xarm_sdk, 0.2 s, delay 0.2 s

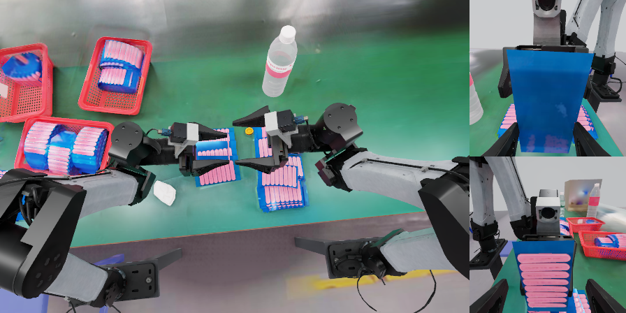R 266 -15 182, 4 100 0, 100 -4 -2, 81. L 265 21 149, -4 -100 -1, -100 4 3, 58. Camera 101 12 700, 25 -2 -97, -10 -100 0
right.set_servo_cartesian([265.7, -14.6, 182.1, -93.6, -88.7, 1.5])
right.set_gripper_position(727)
left.set_servo_cartesian([265.1, 20.5, 149.0, 115.9, -88.3, -28.3])
left.set_gripper_position(517)

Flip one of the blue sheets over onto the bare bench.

right.set_servo_cartesian([264.6, -2.4, 182.3, -93.0, -88.7, 0.6])
right.set_gripper_position(720)
left.set_servo_cartesian([263.6, 21.8, 151.8, 111.8, -88.9, -24.0])
left.set_gripper_position(476)
